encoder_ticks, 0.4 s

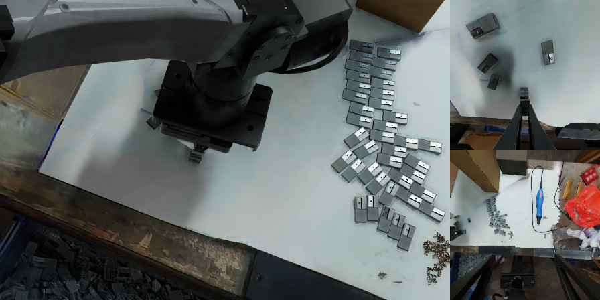R joints -12 77 98 -84 -5 -11, 274 -354 312, 46 -1 -89, -1 -100 1, 93. L joints -45 128 101 -65 1 -49, 295 9 37, -3 1 -100, 6 -100 -1, 11. Camera 1 -1 699, 41 -2 -91, 29 -95 15
1910,2926,3166,1091,1990,1928,93,1531,3500,3199,1311,2057,1496,11

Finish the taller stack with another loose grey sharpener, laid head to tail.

1910,2926,3166,1091,1990,1928,93,1533,3500,3193,1317,2057,1503,0
